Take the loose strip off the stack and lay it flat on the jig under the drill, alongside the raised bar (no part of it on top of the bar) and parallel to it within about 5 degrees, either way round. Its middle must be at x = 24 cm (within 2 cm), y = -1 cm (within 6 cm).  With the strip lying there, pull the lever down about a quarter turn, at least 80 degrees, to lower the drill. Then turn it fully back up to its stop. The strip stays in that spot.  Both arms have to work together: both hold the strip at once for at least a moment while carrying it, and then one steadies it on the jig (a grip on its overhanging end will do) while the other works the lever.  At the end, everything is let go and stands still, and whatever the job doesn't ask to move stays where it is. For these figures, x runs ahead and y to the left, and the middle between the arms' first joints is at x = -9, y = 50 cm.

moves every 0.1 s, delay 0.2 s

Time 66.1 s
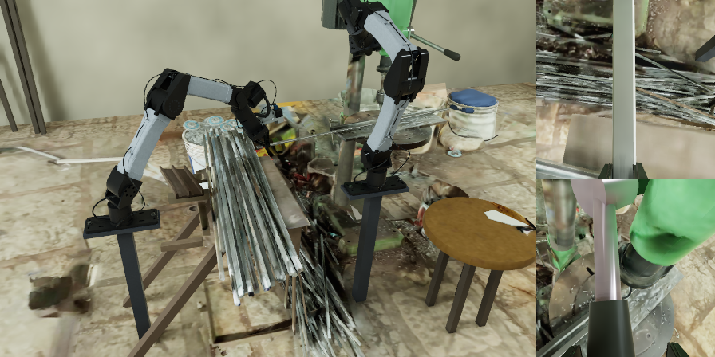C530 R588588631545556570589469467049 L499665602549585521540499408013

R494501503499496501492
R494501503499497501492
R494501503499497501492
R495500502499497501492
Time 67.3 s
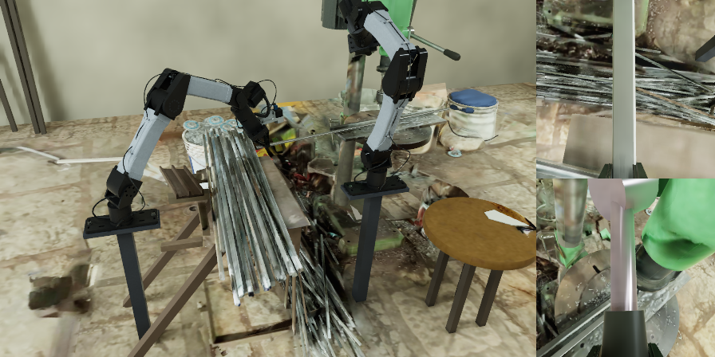C530 R586589633542558570591470471026 L499665602549585521540499408013

R495518511518500510500
R494520514520500512500
R493521516520500513500
R492520518519500514500
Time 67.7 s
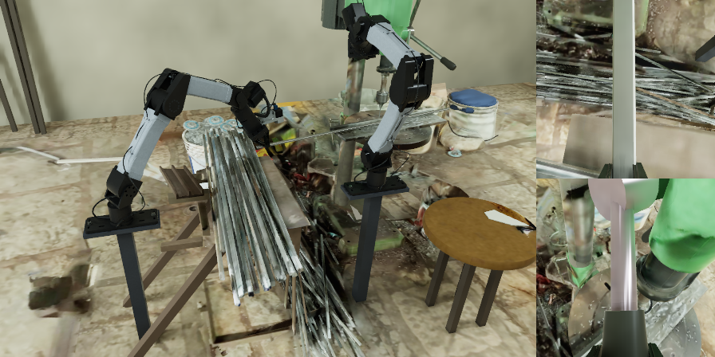C530 R586592634538547580593482467026 L499665602549585521540499408013

R491519520519500515500
R491516521520499516500
R490514522521498516500
R489511522521497515500
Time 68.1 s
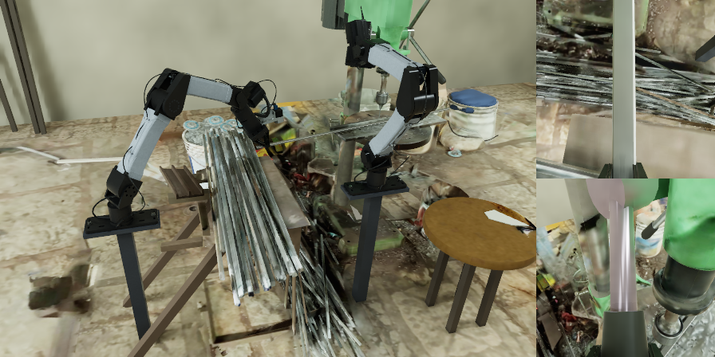C530 R584597638533530589593503464026 L499665602549585521540499408013

R489508522520496514500
R488507522519495513500
R488505522520495512500
R488502522520495512500
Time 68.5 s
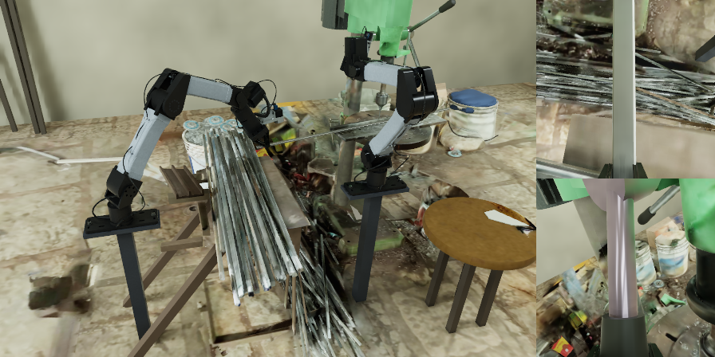C530 R582601646531513594591527467026 L499665602549585521540499408013

R488500522520494511500
R488498521520493510500
R488496520519493509500
R491497514513493506500
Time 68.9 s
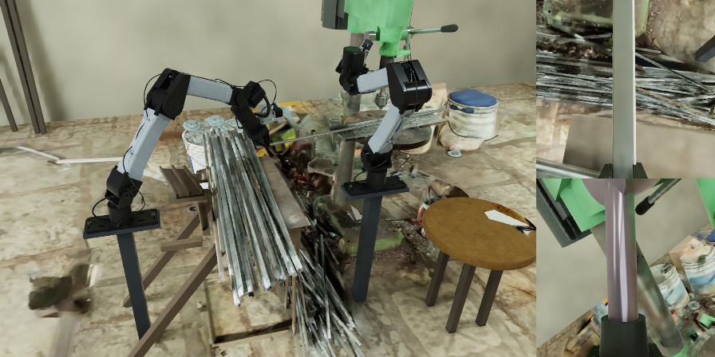C530 R579602653529493595586546477026 L499665602549585521540499408013

R492496512511494505500
R492495510511494504500
R492495510511494504500
R492495509510494503500
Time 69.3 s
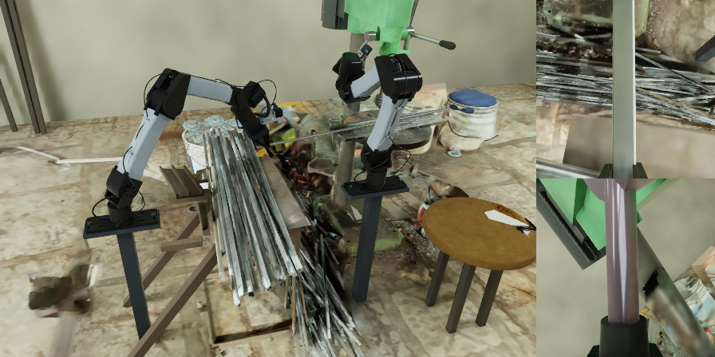C530 R577602658529480594581557487026 L499665602549585521540499408013

R494496507507494502500
R493495507507494502500
R493494509508494503500
R492494509508494503500
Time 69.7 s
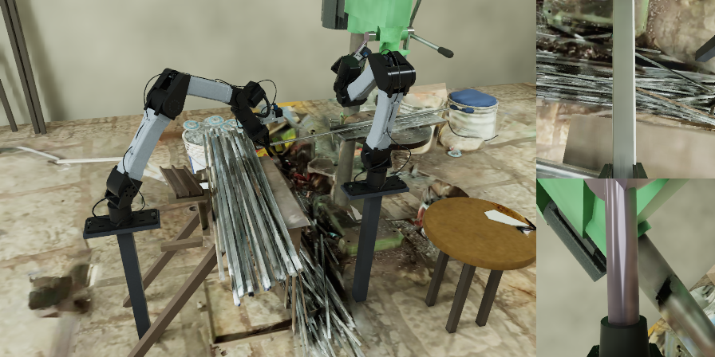C530 R576601659529472592579561494026 L499665602549585521540499408013

R493495508506494502500
R494496506504495501500
R494496505502495500500
R494496505502495500500
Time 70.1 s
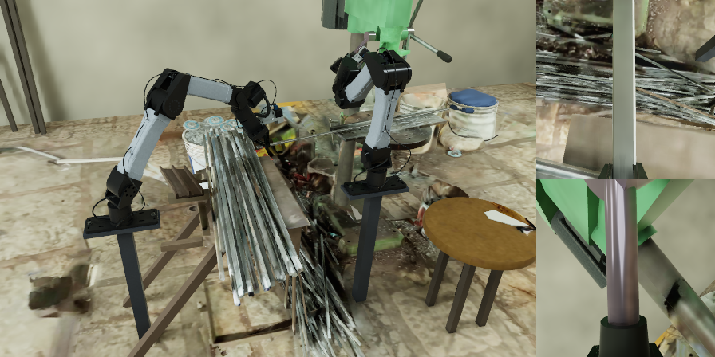C530 R576600661529467590578563498026 L499665602549585521540499408013

R495496504502495500500
R495496504502495500500
R494496504502495500500
R494496504502495500500
R494496504502495500500
R494496504502495500500
R495496504502495500500
R495496504502495500500
R495497503501496499500
R495497503501497499500
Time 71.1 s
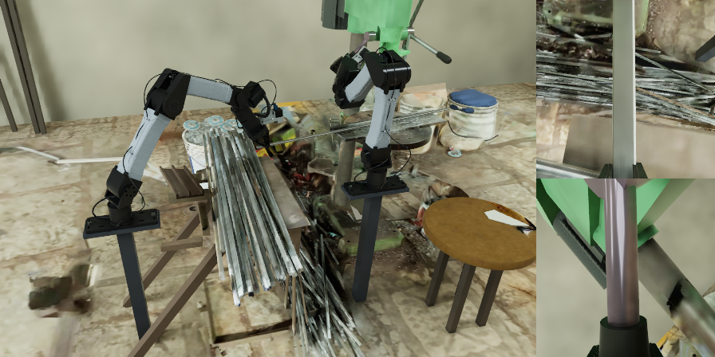C530 R575600661528467590577564499026 L499665602549585521540499408013

R496497502501497499500
R496497502
R496497502
R496497502
R496497502
R496497502
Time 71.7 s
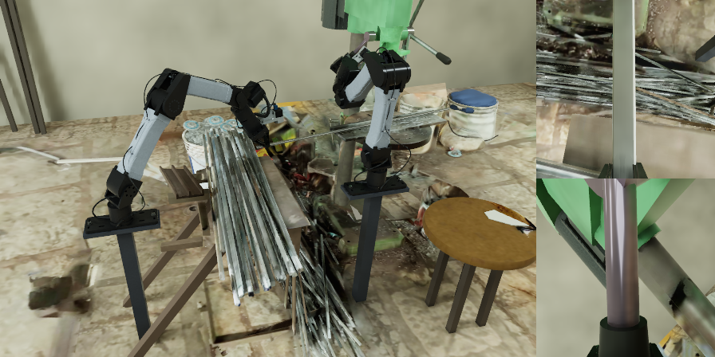C530 R575600661527466590577564501026 L499665602549585521540499408013

R496498501
R496498501
R496498501
R499501495495499496500
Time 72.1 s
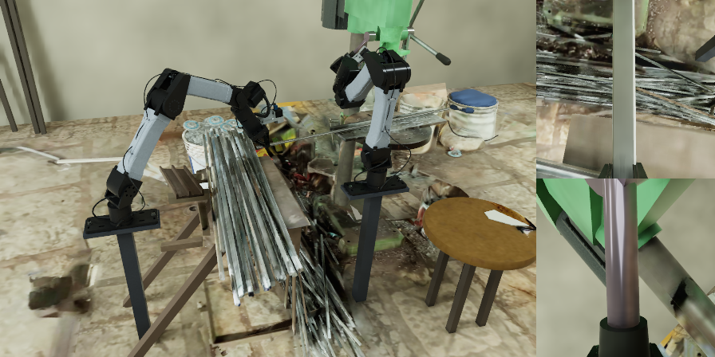C530 R575600662527466590577564501026 L499665602549585521540499408013

R502503488491500494500
R506504477485501491500
R510508468482503488500
R513506462481504487500
R514503461481504486500
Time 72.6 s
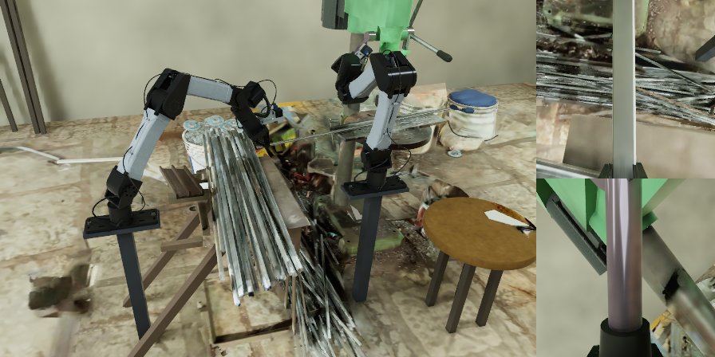C530 R576601660524478595580560494026 L499665602549585521540499408013

R514499463482504487500
R513495467483505487500
R512492470483505487500
R513489470483505487500
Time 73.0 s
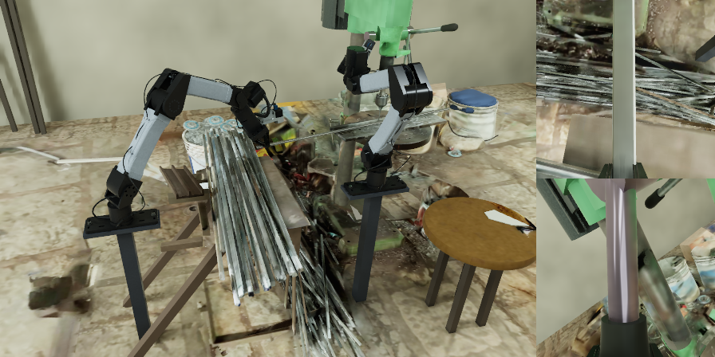C530 R579602651523500597588543480026 L499665602549585521540499408013

R513485469483505486500
R513483469484505485500
R513479470484504485500
R513475470484504484500
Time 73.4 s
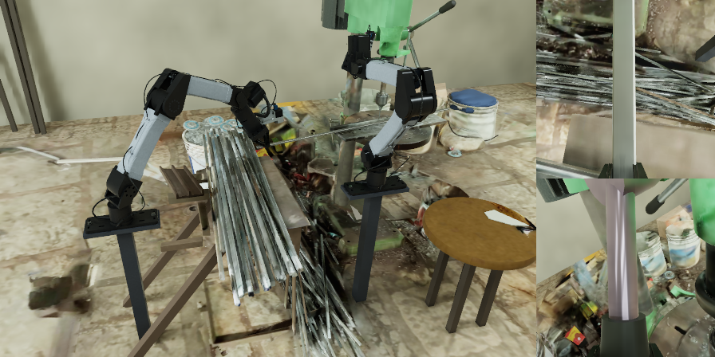C530 R582601645525521595592526470026 L499665602549585521540499408013

R513471472485504484500
R512469475485503483500
R511465477486502483500
R511461478486501482500
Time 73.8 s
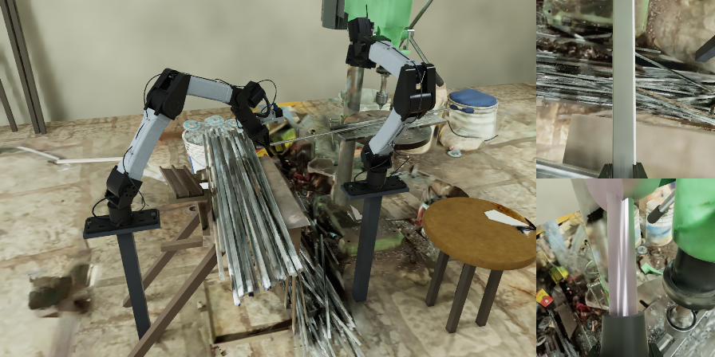C530 R584597638529541587594505467026 L499665602549585521540499408013

R510458480487500482500
R509455482488499481500
R508456485492499483500
R507457488496498485500
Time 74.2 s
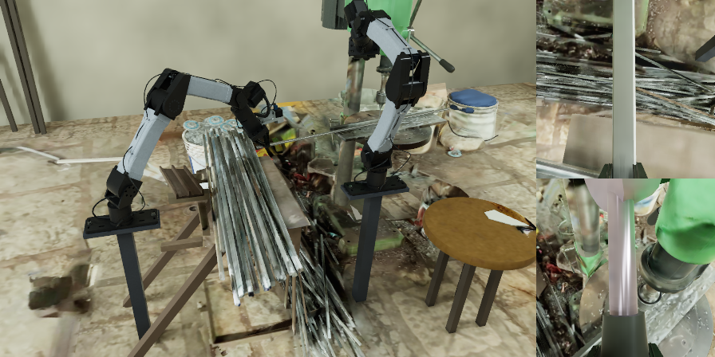C530 R586592634535559573594484468026 L499665602549585521540499408013

R506463490502498488500
R505468492507498491500
R505468492510498492500
R505468492510498492500
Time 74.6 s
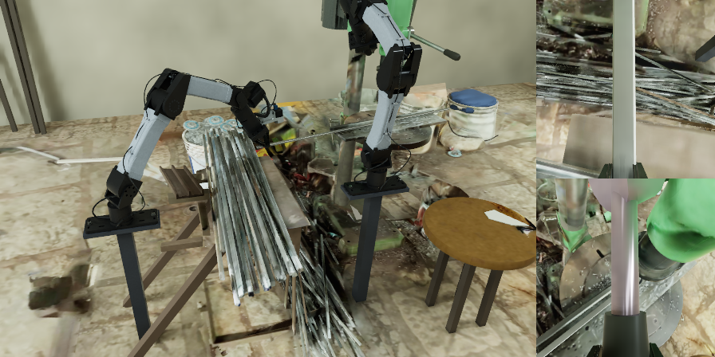C530 R586589633539567563592472473026 L499665602549585521540499408013

R505468492510498492500
R505468492511498492500
R505468492511498492500
R506468492511498492500
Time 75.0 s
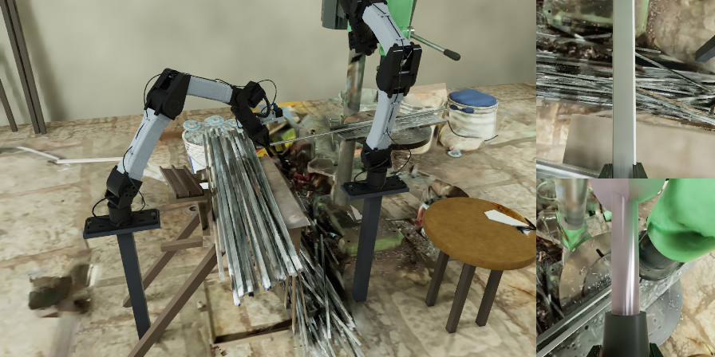C530 R586589633539567563592472473026 L499665602549585521540499408013

R502479496511498493514 L500500500500500500538
R499490501512498493500 L500500500500500500538
R501499496508499493528 L500500500500500500525
R503513495500500492521
R501517487498500492513 L498486500
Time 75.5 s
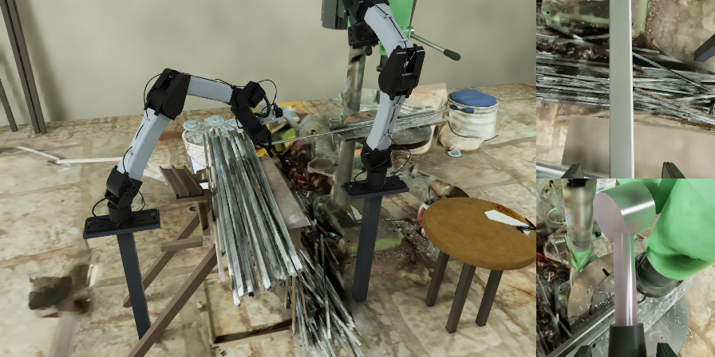C530 R585584634537560571593476471044 L499665602549585520539499408049

R499517476498500492500 L496473500
R499514468500501493506 L497459502502498499508
R502511469501502494505 L502448506505498496508
R503509474502503495500 L502447506505498496500
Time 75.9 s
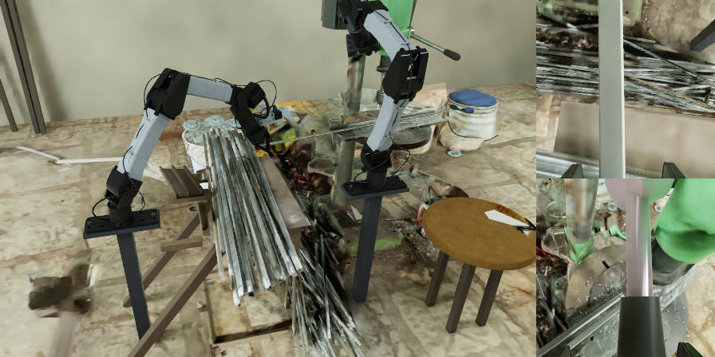C530 R584590630537560570593473474063 L497666600546587517539497408051

R504509480502503495500 L501449506505498495500
R504508484502503495500 L501451507506498495500
R504507486501503494500 L500456506506499495500
R504506488501502494500 L501456506506499495500
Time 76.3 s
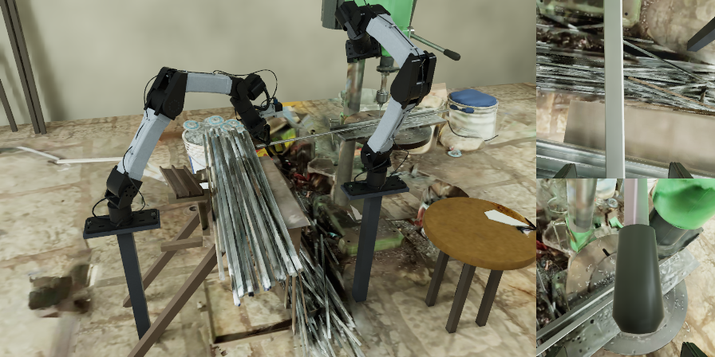C530 R583592622537560571593474474066 L497659600545588516539497408057

R504506490502502494500 L501457505506499495500
R505505490502502494500 L501458505506498495500
R505505489501502493500 L500460504505498495500
R505505490501501493500 L500460504505498495500
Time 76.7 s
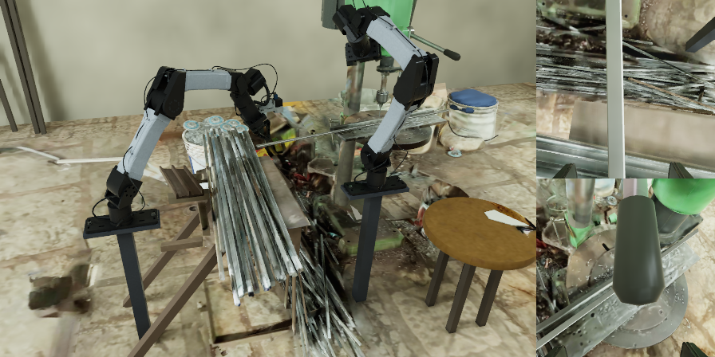C530 R582594619538560570593474473066 L497655600545588516539497408057

R505504492502501494500 L500461504506498495500
R506503494502501494500 L500464505506498495500
R506502495501501493500 L500467504505498495500
R505502496501501493500 L500467504505498495500
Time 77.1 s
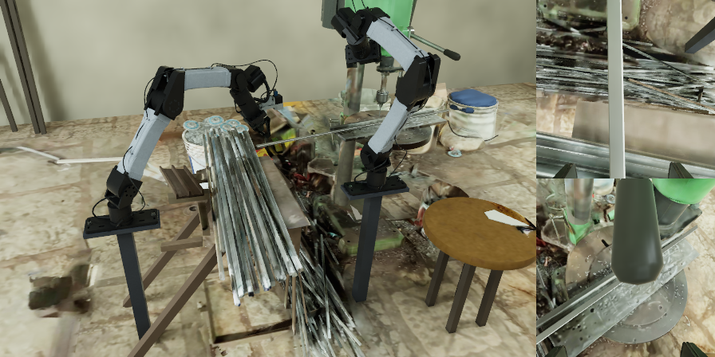C530 R582595617538560570593474472066 L497652600545588516539497408057

R505502497501500493500 L500467504505498495500
R504502498501500493500 L500468504505498495500
R505502498501500493500 L500468504505498495500
R505502498501500493500 L500468504505498495500
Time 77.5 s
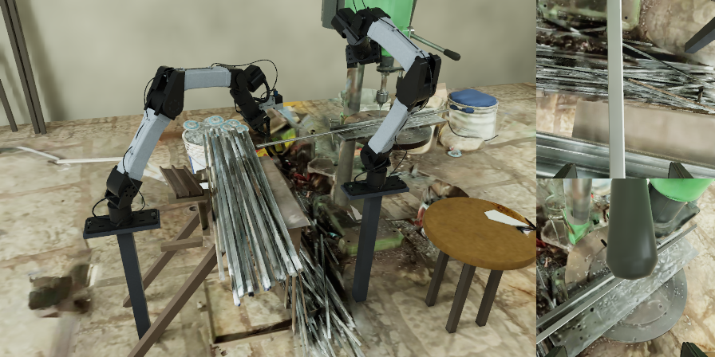C530 R582595617538560570592475471066 L497652600545588516539497408057

R505502498501500493500 L500468504505498495500
R505502498501500493500 L500468504505498495500
R505502498501500493500 L500468504505498495500
R504500499501500494500 L500470504505498496500
R502499500501500495500 L499476503504498497500
R501499500500500497500 L498488502502499498500
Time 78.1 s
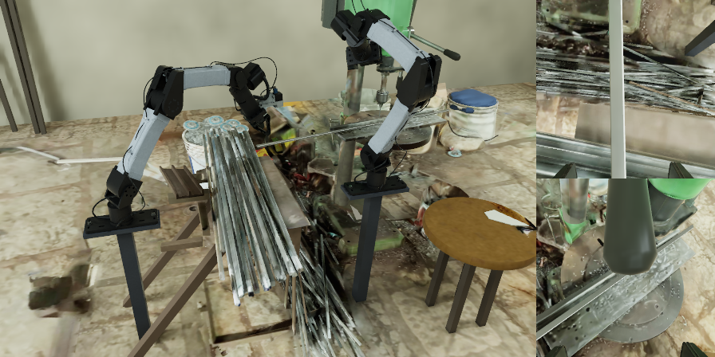C530 R583596616540559570592472471066 L498649600547586518539498408057

L498499502
L498503502
L498503502
L498503502
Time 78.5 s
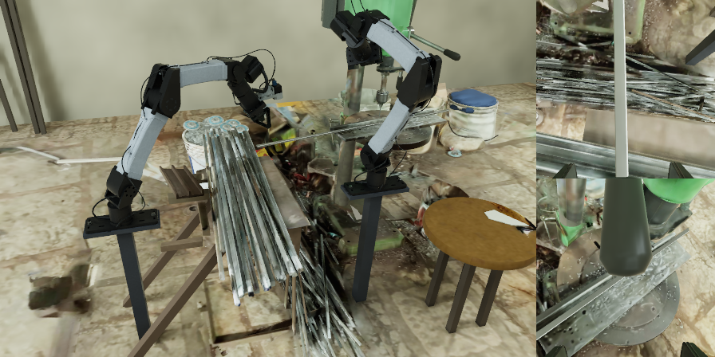C530 R583595616541558570591470471066 L498643600550584520538500408057

L498503502
L498503502
L498503502
L498503501
L498503501
L498503501
L498503501
L498503501
L498503501
L498503501
L499503500
L499503500
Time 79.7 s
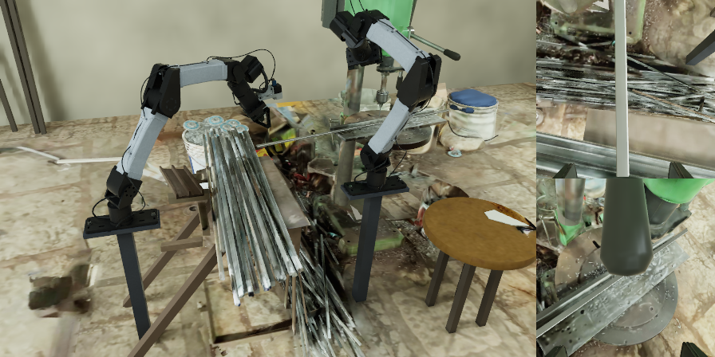C530 R583595616542558570591469471066 L498643601550584520539499408057

L499503500
L499503500
L499503500
L499503499
L500503499
L500503499
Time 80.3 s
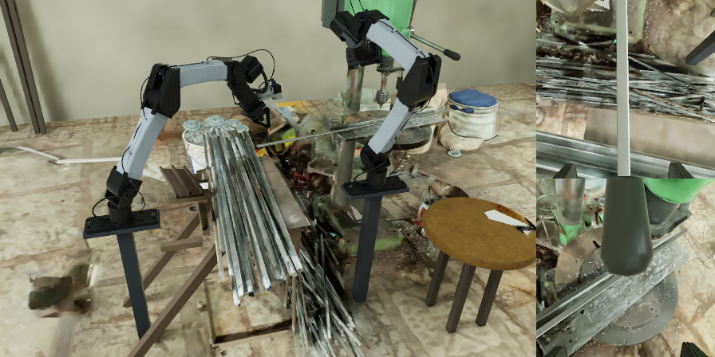C530 R583595616542558570591469471066 L498644601549584520539499408057

done
